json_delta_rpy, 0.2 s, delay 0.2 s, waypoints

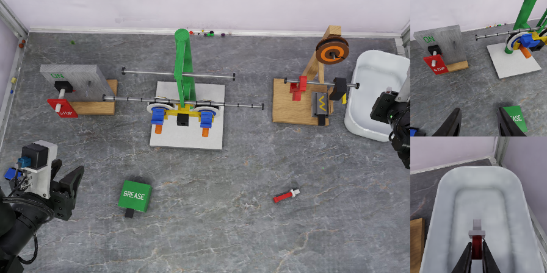R 501 -435 113, 74 -22 -64, -29 -96 0, 9. L 281 271 214, 81 -22 -54, -26 -97 0, 42. Camera 142 2 817, 33 1 -94, 3 -100 0

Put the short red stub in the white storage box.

{"right": {"position": {"x": 80.9, "y": -27.6, "z": -40.0}, "rotation": {"roll": 1.1, "pitch": 1.0, "yaw": 4.0}, "grip": 0.04}, "left": {"position": {"x": -0.2, "y": 0.0, "z": 0.0}, "rotation": {"roll": -0.1, "pitch": -0.2, "yaw": 0.2}}}
